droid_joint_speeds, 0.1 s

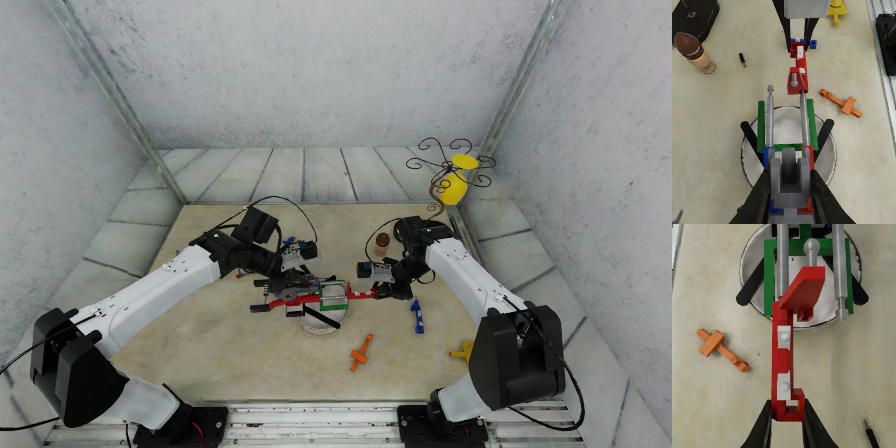R joints 10 91 72 -67 -31 -83, 270 -168 145, -4 51 -86, 100 6 -1, 22. L joints -32 92 78 -46 35 43, 276 15 207, 5 -71 -70, -100 -7 1, 24. Camera -55 -55 792, 66 -1 -75, -1 -100 0

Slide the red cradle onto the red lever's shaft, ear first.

[0.09, -0.01, 0.00, 0.03, 0.00, 0.11, 0.80, 0.00, 0.00, 0.00, 0.00, 0.00, 0.00, 1.00]
